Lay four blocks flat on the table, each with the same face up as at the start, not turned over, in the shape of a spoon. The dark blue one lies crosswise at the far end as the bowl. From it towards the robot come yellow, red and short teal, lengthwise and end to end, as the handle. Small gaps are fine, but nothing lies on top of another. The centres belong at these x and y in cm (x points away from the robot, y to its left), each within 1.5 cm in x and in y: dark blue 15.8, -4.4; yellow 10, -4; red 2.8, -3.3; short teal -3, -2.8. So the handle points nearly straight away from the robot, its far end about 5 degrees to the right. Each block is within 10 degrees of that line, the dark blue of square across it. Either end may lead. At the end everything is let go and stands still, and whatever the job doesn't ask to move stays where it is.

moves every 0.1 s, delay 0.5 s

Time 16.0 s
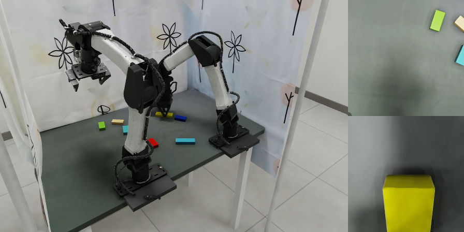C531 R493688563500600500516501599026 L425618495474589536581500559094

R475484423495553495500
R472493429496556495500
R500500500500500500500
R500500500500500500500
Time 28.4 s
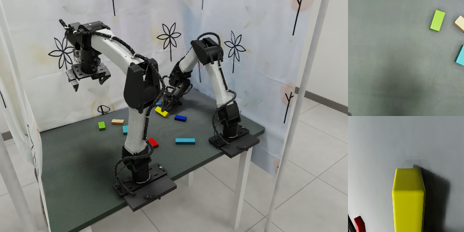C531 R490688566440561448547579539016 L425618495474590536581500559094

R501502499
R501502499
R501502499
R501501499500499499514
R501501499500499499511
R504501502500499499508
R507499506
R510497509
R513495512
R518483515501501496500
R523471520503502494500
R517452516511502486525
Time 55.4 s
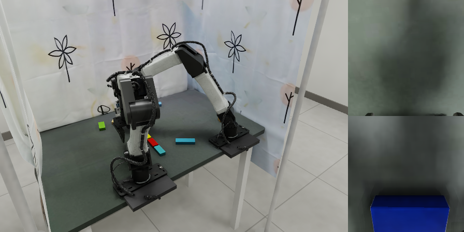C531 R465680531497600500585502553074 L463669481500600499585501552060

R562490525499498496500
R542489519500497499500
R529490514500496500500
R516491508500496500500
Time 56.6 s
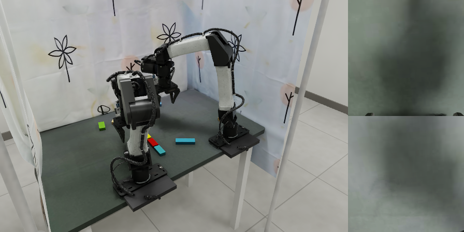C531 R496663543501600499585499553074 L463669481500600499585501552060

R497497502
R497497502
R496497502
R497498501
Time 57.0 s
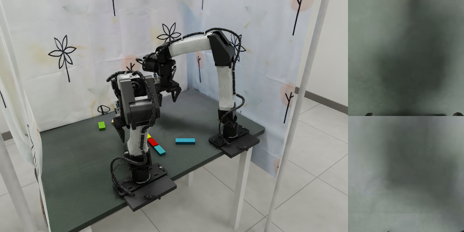C531 R497662543502600499585499553074 L463669481500600499585501552060

R498499501
hold
hold
hold
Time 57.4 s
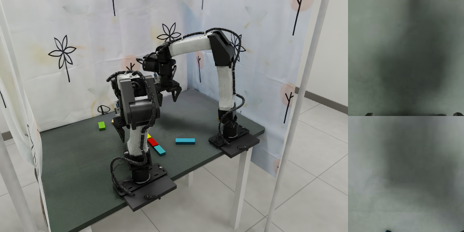C531 R497661544502600499585499553074 L463669481500600499585501552060

hold
hold
hold
hold
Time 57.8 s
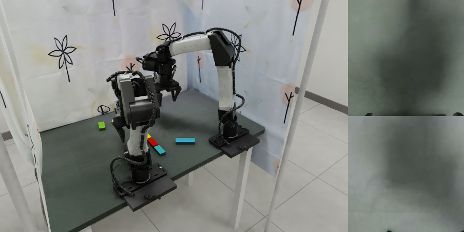C531 R497661544501600499585499553074 L463669481500600499585501552060

hold
hold
hold
hold
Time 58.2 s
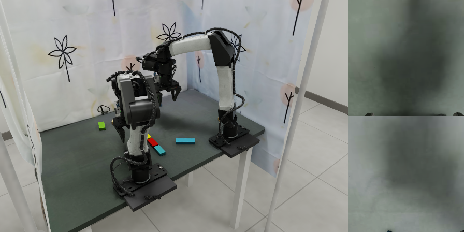C531 R497661544501600499585499553074 L463669481500600499585501552060

hold
hold
hold
hold
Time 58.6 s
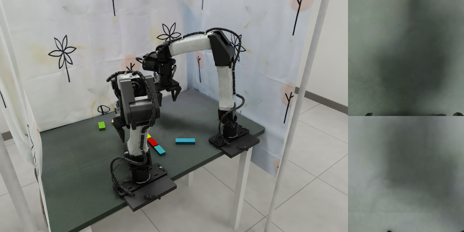C531 R497661544501600499585499553074 L463669481500600499585501552060

done
